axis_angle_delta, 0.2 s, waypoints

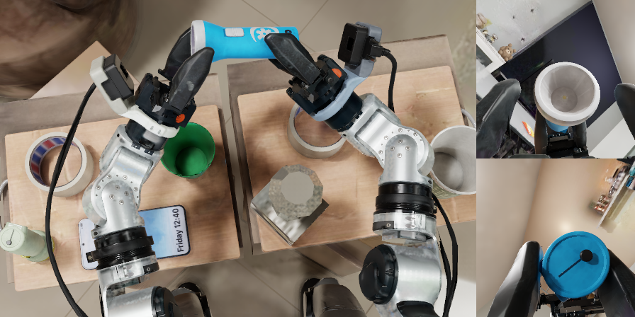R 431 -46 299, 64 62 45, 53 7 -85, 38. L 432 29 309, 62 -61 49, -66 -6 75, 76. Camera 150 31 920, 24 -4 -97, -15 -99 0

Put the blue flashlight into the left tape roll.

right position: -0.1 0.0 0.6; rotation: 0.27 -0.96 0.11 1.0; gripper: 0.0
left position: 0.0 -0.1 0.1; rotation: 0.83 -0.55 0.07 0.6
